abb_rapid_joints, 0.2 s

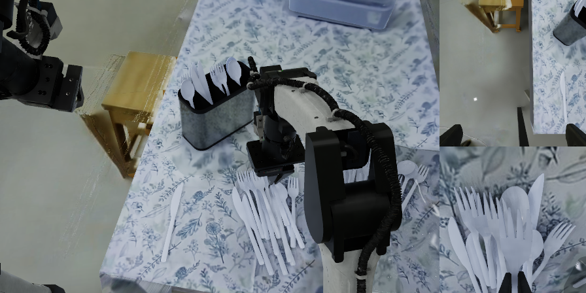R joints 22 119 96 -68 0 -2, 366 -83 62, -2 0 -100, 41 -91 0, 6. L joints 13 78 99 -83 5 11, 283 278 303, 48 2 -88, 2 -100 -2, 94. Camera -143 -79 777, 62 13 -78, 20 -98 0
T_ROB_R: MoveAbsJ [21.8,119.4,96.4,-68.1,-0.1,-2.5], vmax, fine, tool0;
T_ROB_R: g_MoveTo 5.9;
T_ROB_L: MoveAbsJ [12.9,77.9,98.8,-82.7,5.0,10.7], vmax, fine, tool0;
T_ROB_L: g_MoveTo 94.0;

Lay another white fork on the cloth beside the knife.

T_ROB_R: MoveAbsJ [28.2,120.1,97.3,-68.2,-0.2,7.4], vmax, fine, tool0;
T_ROB_R: g_MoveTo 0.0;
